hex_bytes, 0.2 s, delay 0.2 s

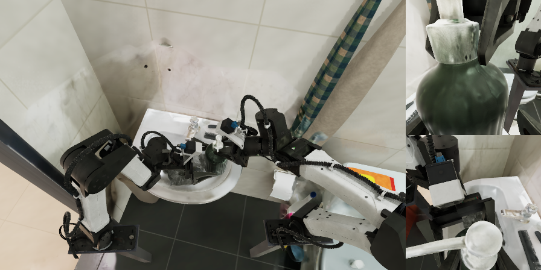R 55 656 347, -84 50 23, 27 2 96, 33. L 36 729 337, 100 6 4, 4 0 -100, 93. Camera 855, 1 86 51, 100 -1 0

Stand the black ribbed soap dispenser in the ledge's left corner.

800800800800800800FFF7FF80380D7FC7FD7F203A
